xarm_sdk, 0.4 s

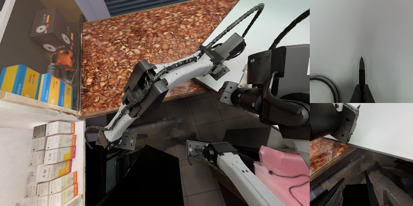R 224 -228 201, 48 -14 -87, -29 -96 0, 56. L 402 -248 98, 42 -50 -76, -77 -64 0, 7. Camera 53 1 559, 29 9 -95, 13 -99 -6
right.set_servo_cartesian([224.5, -228.3, 200.6, -179.9, -30.1, -16.7])
right.set_gripper_position(514)
left.set_servo_cartesian([401.7, -248.3, 98.4, -180.0, -40.8, -50.1])
left.set_gripper_position(62)

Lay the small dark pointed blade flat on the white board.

right.set_gripper_position(518)
left.set_servo_cartesian([399.6, -247.4, 96.8, -180.1, -40.5, -50.2])
left.set_gripper_position(16)
